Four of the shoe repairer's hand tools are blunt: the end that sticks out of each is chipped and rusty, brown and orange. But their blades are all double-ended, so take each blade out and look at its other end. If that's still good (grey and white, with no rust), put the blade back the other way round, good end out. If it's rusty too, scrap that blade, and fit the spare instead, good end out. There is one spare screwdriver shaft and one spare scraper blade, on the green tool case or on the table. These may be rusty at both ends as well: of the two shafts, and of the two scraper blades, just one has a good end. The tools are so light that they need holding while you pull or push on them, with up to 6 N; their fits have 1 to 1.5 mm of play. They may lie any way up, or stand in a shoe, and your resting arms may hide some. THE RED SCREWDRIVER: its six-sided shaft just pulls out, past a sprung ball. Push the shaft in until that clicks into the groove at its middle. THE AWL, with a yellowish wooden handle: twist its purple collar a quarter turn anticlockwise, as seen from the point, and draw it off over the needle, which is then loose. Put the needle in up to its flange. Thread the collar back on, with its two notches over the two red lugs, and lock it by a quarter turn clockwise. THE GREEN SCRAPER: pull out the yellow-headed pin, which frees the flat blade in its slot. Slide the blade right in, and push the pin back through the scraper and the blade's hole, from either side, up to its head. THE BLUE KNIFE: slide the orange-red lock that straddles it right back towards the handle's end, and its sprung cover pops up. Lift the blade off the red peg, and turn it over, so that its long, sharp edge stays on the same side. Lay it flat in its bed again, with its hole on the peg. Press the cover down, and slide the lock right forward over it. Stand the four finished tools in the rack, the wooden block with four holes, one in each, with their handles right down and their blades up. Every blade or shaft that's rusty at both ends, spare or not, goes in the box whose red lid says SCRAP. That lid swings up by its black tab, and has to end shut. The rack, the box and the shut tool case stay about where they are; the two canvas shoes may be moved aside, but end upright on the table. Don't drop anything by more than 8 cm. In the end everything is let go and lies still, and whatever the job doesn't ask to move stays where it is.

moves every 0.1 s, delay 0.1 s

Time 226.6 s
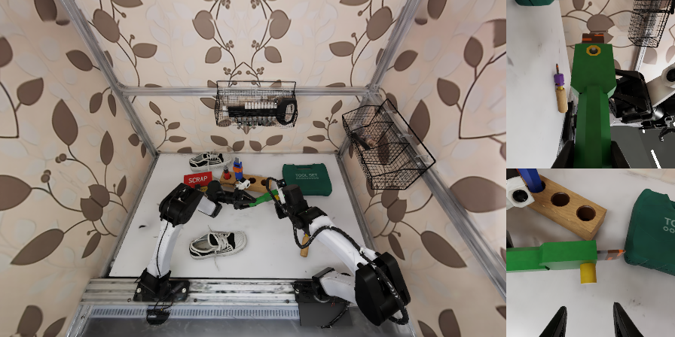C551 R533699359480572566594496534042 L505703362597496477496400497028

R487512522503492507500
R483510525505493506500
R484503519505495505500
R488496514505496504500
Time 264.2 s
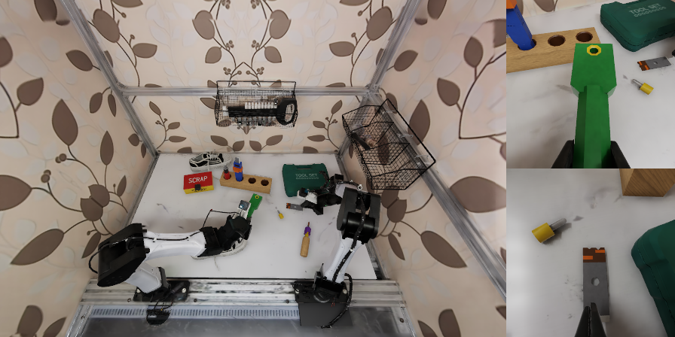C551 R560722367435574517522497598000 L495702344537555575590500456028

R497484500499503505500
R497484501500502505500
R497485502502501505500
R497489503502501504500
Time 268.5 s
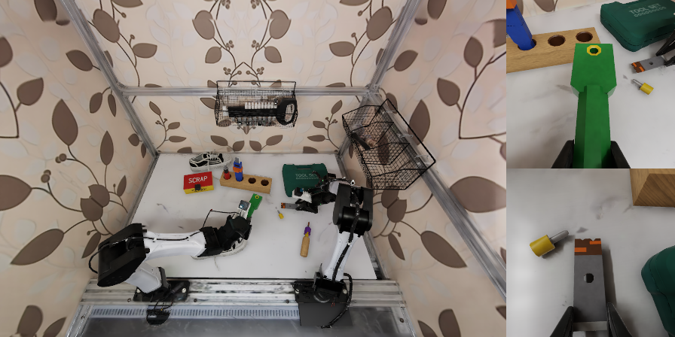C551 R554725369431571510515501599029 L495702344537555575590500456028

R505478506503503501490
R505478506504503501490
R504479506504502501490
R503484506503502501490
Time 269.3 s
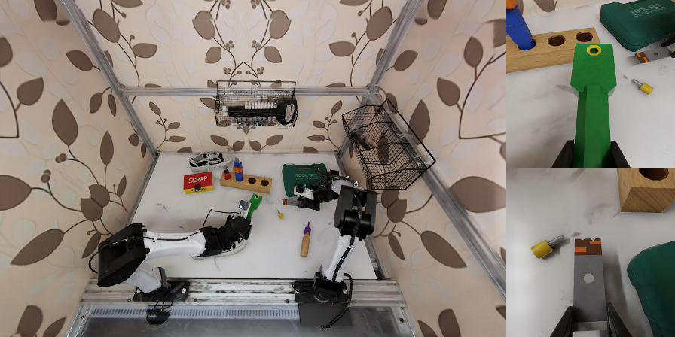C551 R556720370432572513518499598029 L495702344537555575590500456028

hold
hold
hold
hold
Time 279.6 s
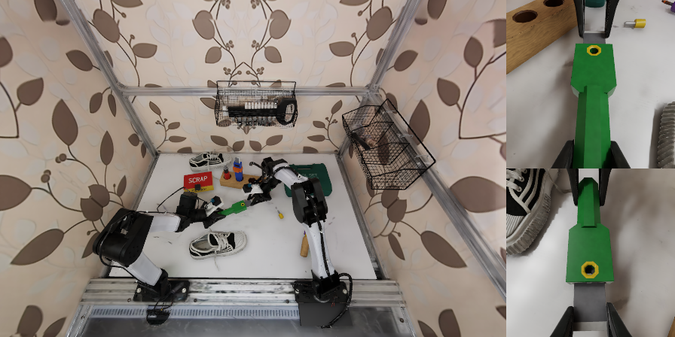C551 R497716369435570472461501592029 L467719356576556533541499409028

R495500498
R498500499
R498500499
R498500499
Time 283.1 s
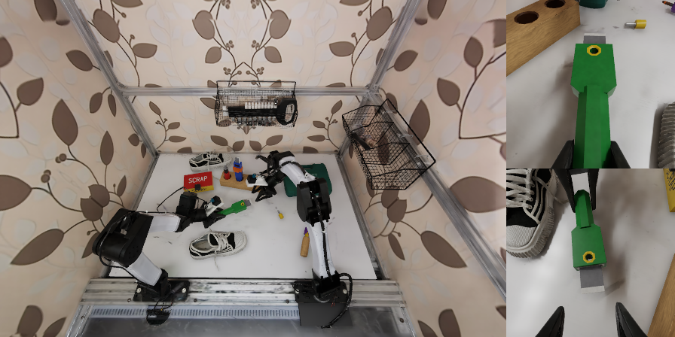C551 R503707371434570472476516596046 L467718356576556534541500409028

R500504501445557476500
R500504501444559475500
R509506497464549481492
R517508493485538486492
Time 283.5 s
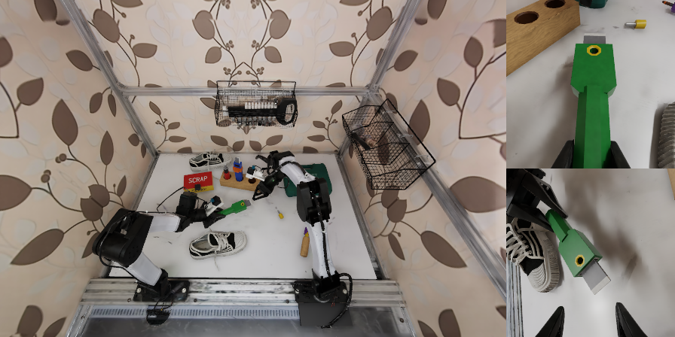C551 R503707371434570471530559575045 L467718356576556534541500409028

R525507490504528489495
R527497501519523491500
R527493512527521493500
R528498514528520492500
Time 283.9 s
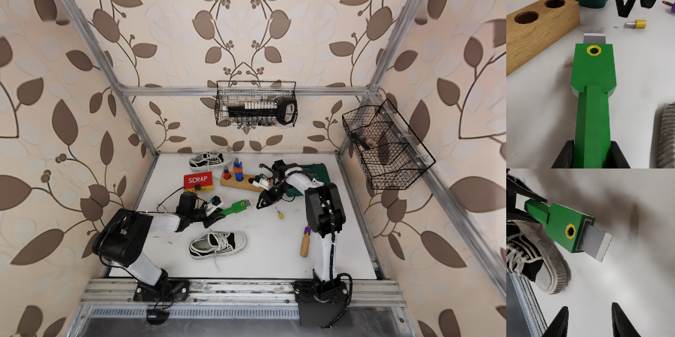C551 R509711360437575478553561558039 L467718356576556534541500409028

R530503513528520492500
R532504513527521491500
R533501514528521492500
R533497516529521492500
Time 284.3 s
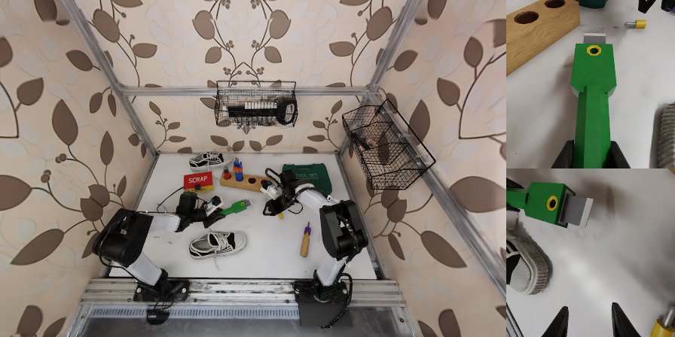C551 R517713354443582505567543560039 L467718356576556534541500409028

R533496516529521492500
R534496515529521492500
R525494519523517494500
R523492519522516495500
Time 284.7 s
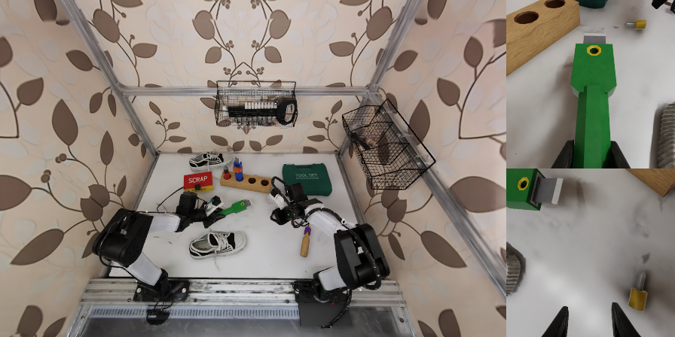C551 R526715350452583529578525557039 L467718356576556534541500409028

R522491519522516496500
R523493513521516496500
R518490514517513497500
R514488517516511498500
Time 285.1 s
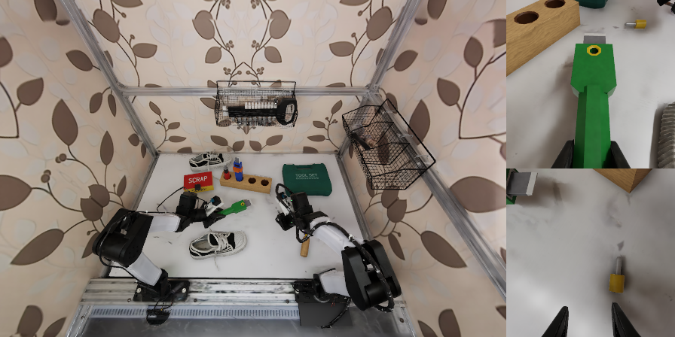C551 R532716349461581544585514551039 L467718356576556534541500409028

R512489516516510498500
R513491511515510498500
R512491510514510498500
R512488512514510499500
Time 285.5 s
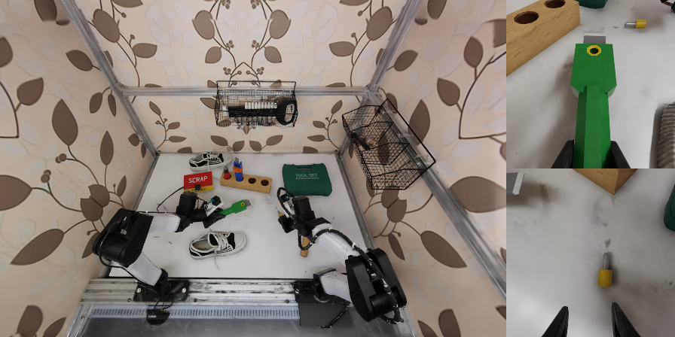C551 R535717349466579551588507547039 L467718356576556534541500409028

R512489512514510499500
R511489512513509499500
R508489512512508500500
R505488514511506501500
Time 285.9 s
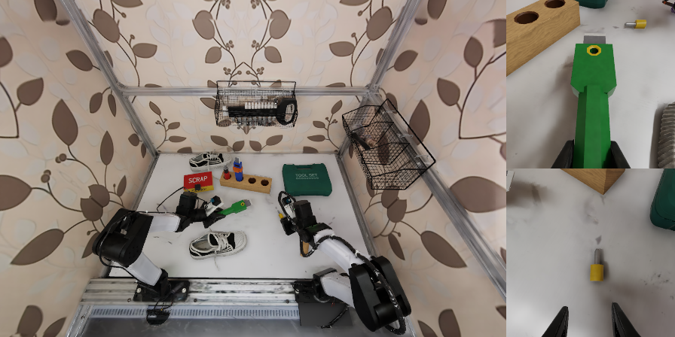C551 R538717348470576557590503544039 L467718356576556534541500409028

R504488514510506501500
R504488513509505502500
R504489513508505501500
R503490511507505502500
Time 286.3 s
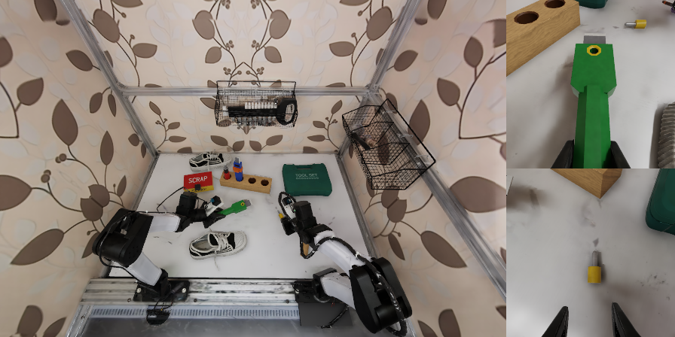C551 R538716349470575559590502543039 L467718356576556534541500409028

R502491510506504501500
R501494506504502501500
R500496503
R500499501
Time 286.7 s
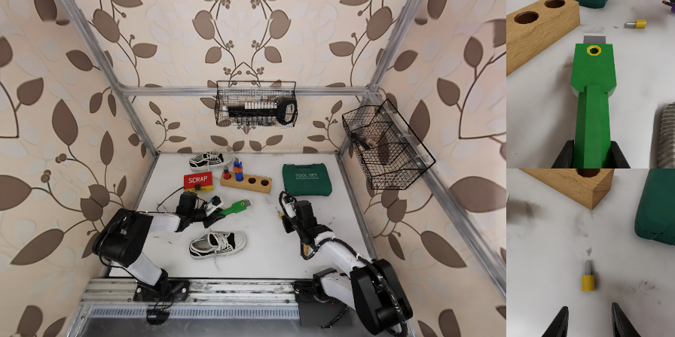C551 R539714351472571565592500540039 L467718356576556534541500409028

hold
hold
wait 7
R497515504
R494529509
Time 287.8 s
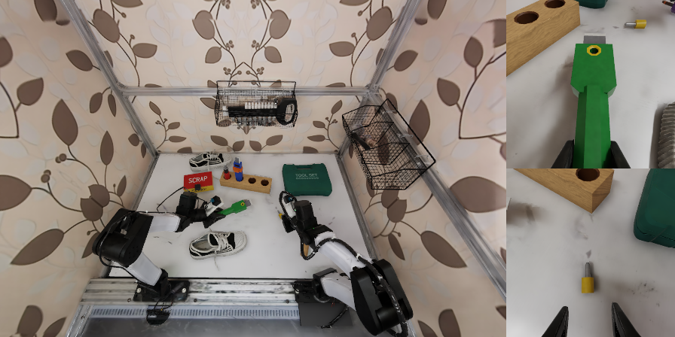C551 R539713352472570565592500540039 L467718356576556534541500409028

R492537512499499499500
R492528514
R490512518506499502500
R490504519508499503500
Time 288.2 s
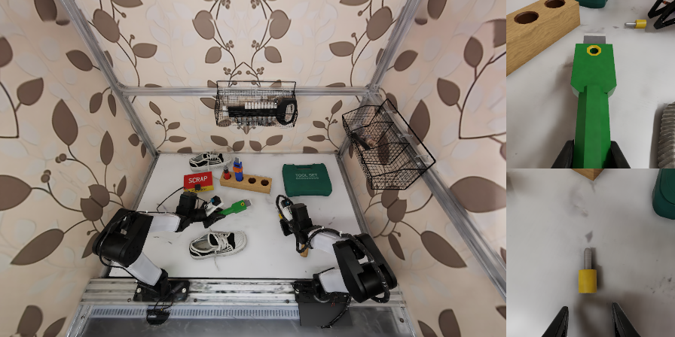C551 R538727352474576560592501540039 L467718356576556534541500409028

R490507516507499502500
R492504511505499502500
R494500507504499501500
R496498504503499501500
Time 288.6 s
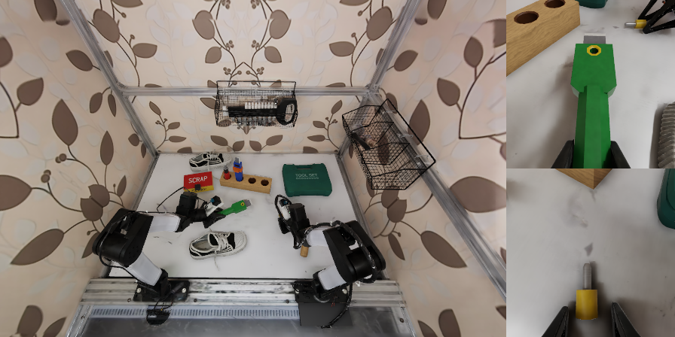C551 R536730356472572563592500540039 L467718356576556534541500409028

R496499502
R497500501
R497501501
R497502500
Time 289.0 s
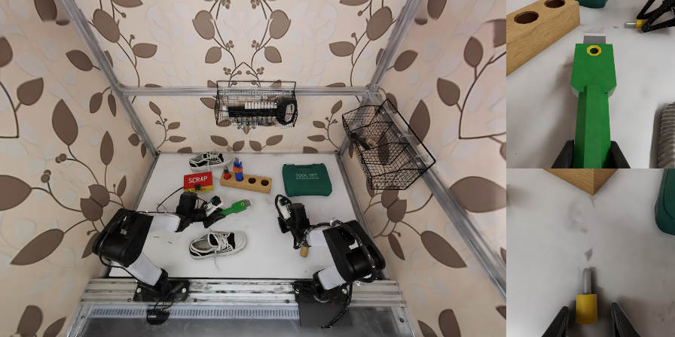C551 R536729357472571564592500540039 L467718356576556534541500409028

R498502499
R499500499500499500462
R500500500500500500462
R500499501500500500483
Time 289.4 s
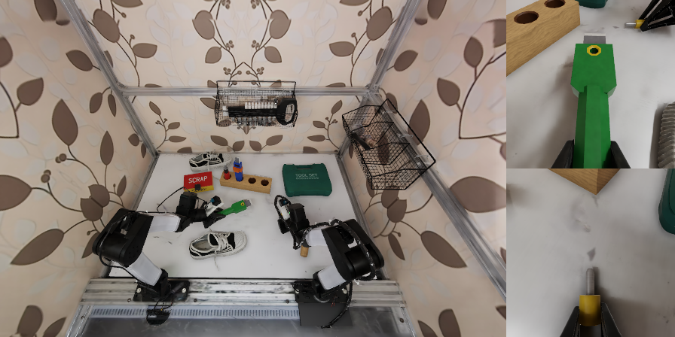C551 R536729357471571564591500541017 L467718356576556534541500409028

R500499501500500500484
R500499501500500500484
R500479501
R500459501
R500460501
R500473502
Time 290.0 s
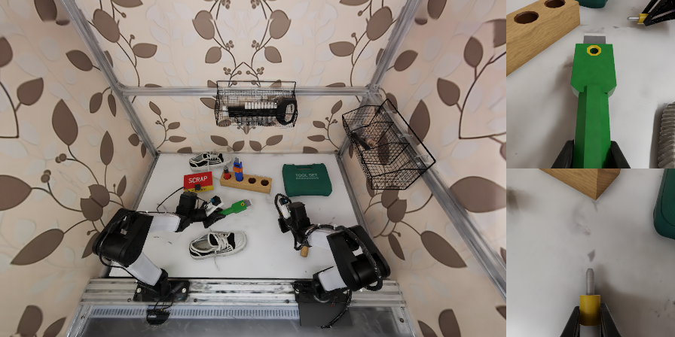C551 R535723357471570565591500541017 L467718356576556534541500409028

R502499495496500498490
R503510492493500497490
R501505496496500498490
R500502498
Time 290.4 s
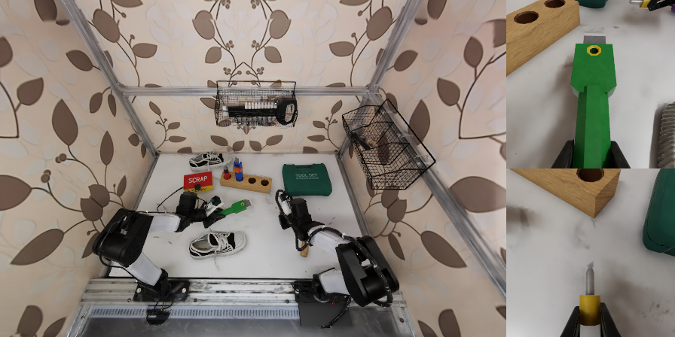C551 R535719357471570565591500541017 L467718356576556534541500409028

hold
R499497502
R499496503
R499496503
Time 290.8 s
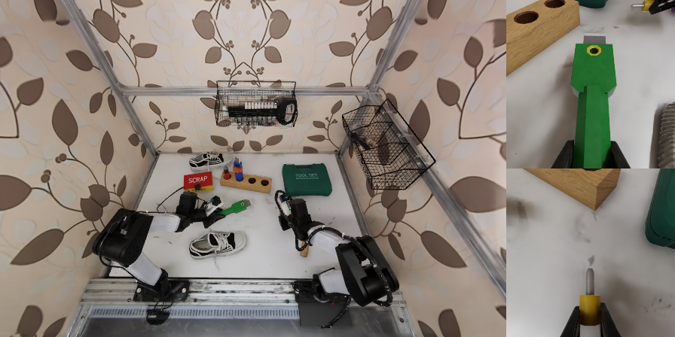C551 R536720356472572563591500541017 L467718356576556534541500409028

R499498502
hold
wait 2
L501500505507501502490
L502500510515503505490
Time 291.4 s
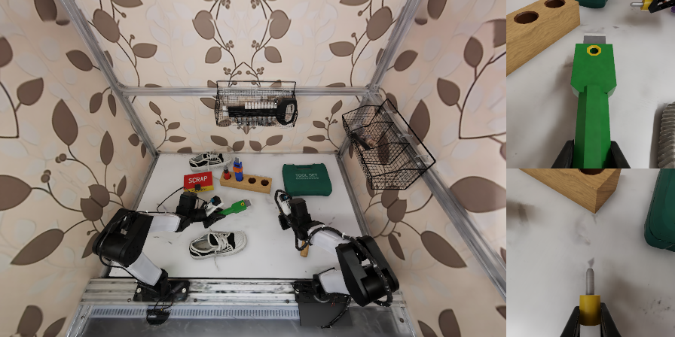C551 R535719357472571564591500541017 L467718356576555534541500409028

R487494501494502498490 L502499514522505507490
R475488501487505496490 L502499517526506508490
R465484501482507495490 L501499518527506509490
R469488497477510493490 L501500518528505509490
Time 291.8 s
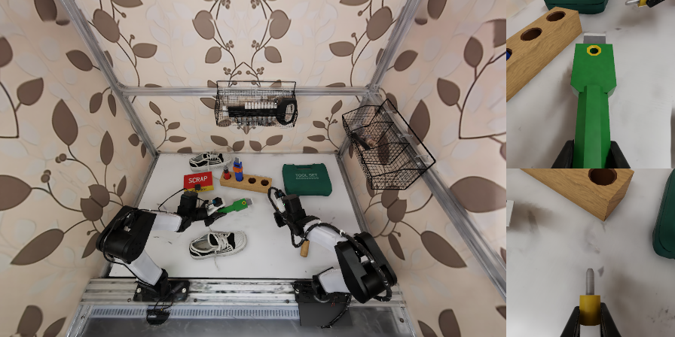C551 R528715359472574561591500542017 L468718359576552539535517408028

R477498489473513490490 L501500518529505509490
R481503484470513488490 L501499518529505509490
R482502481470513487490 L500498517529505509490
R482499481470513487490 L500497517530505509490
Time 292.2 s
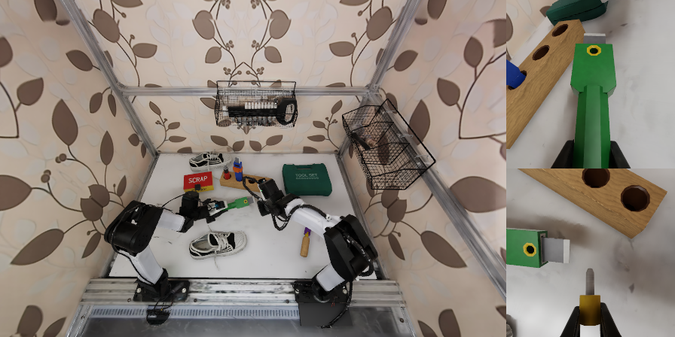C551 R513708362479585548593503537017 L469719364576547545527541413028

R483497480470513487490 L500497517530505509490
R484497479470512486490 L500497517529505509490
R497502478476510488490 L499496513522503507490
R500502475477509489490 L499494509516500505490
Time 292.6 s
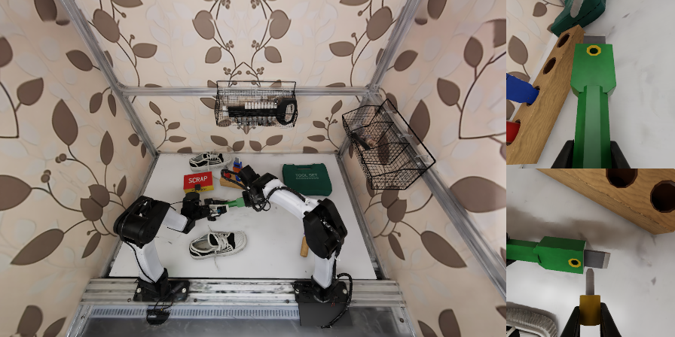C551 R500703364488595530596503528017 L470720368576541550516563424028

R502502474477508489490 L498492508510498503490
R495498480479507490490 L498495506507498502490
R497500481483505492490 L498498504504498501490
R506508482486504492490 L498498503503497501490
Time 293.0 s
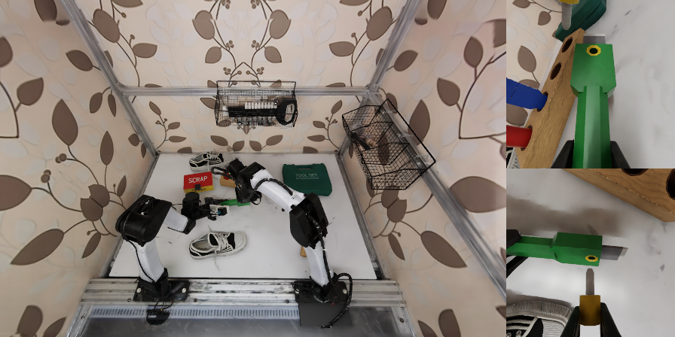C551 R495701363495598517597501522017 L470718370576538552513570430028

R512512486489503493490 L498499502502497501490
R512514492491503494490 L498501501
R510514496493502496490 L498502499
R508512499494502497490 L498502498
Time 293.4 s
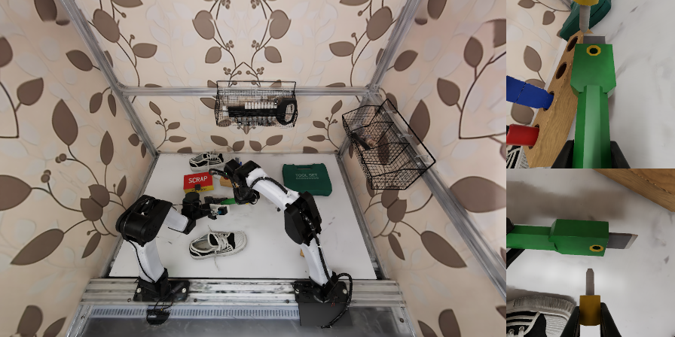C551 R494703361498599511598499521017 L470717371575537555514572432028

R508511501495502498490 L499502498
R507511502495502498490
R508510501495502497490
R508508500496502497490
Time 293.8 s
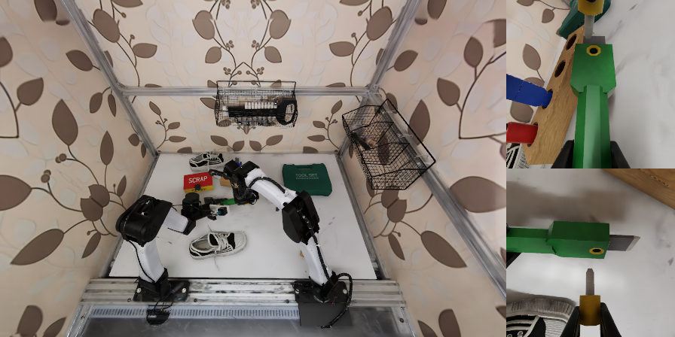C551 R494705362499600510598499521017 L469718371574538555514572432028

R509506498496502497490
R509505497496501497490
R510505497496501497490
R510505497496501497490
R509505497496501498490
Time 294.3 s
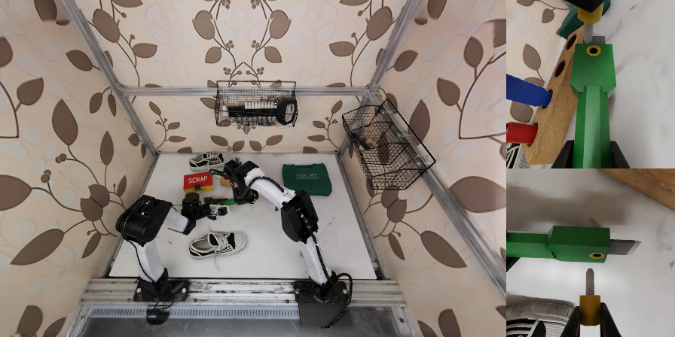C551 R494706363499600509598499521017 L469718371574538555514572432028

R507504497497501498490
R504502496
R501502496
R500502497
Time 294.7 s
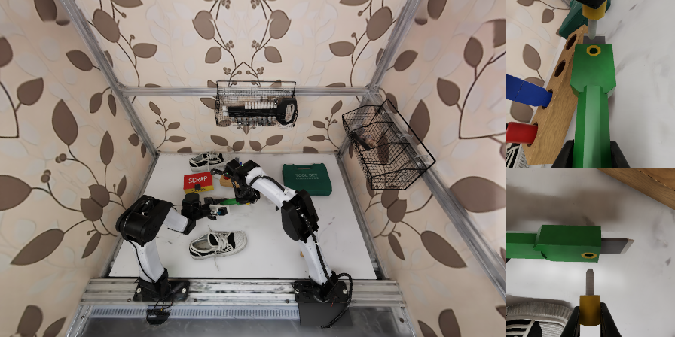C551 R496706363501600507598498519017 L469718371574538555514572432028

R500502498
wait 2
R500503502499499500490
R500506504498498500490
R499505504
R499503507499497500490
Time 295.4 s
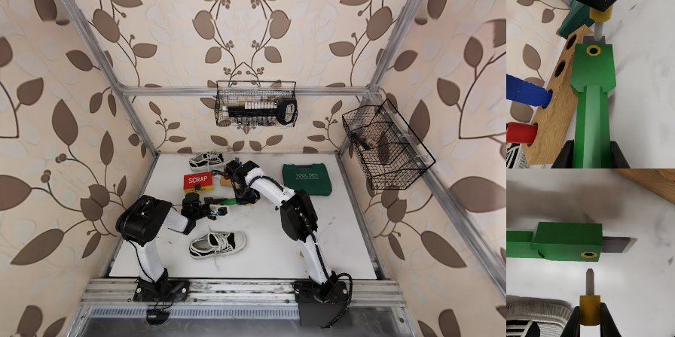C551 R496708362502600505598497520017 L469718371574538555514572432028

R498499509500497501490
R498498509500497502490
R499497507
R499497504
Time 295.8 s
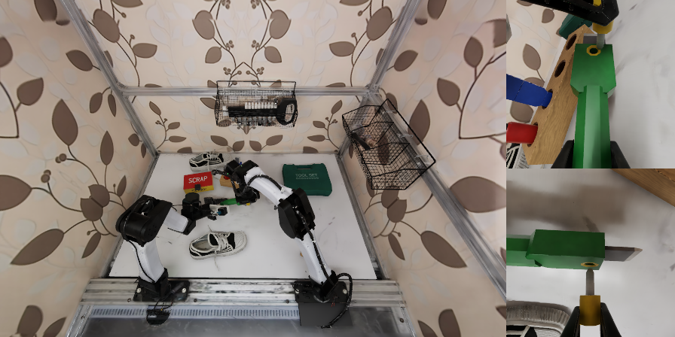C551 R496710364502600503598498522017 L469718371574538555514572432028

R499496503
R498495503
R498496503
R498495503
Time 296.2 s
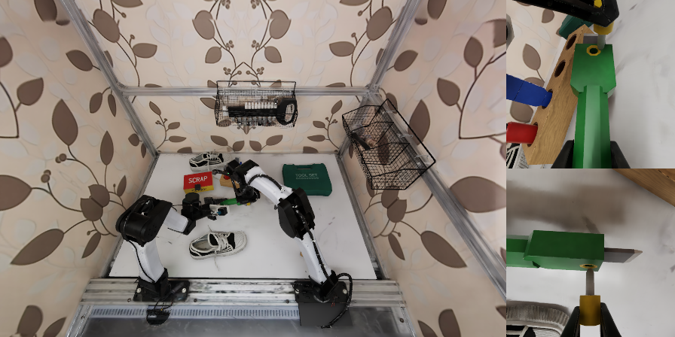C551 R496710364501600503597498523017 L469718371574538555514572432028

R499496503
R499498502
R500501503
R500503504
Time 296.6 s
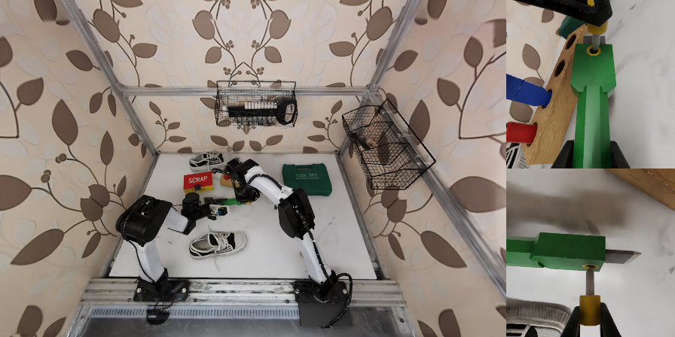C551 R495709364500600503597499523017 L469718370574538555514571432028

R500503504
R500503502
hold
hold
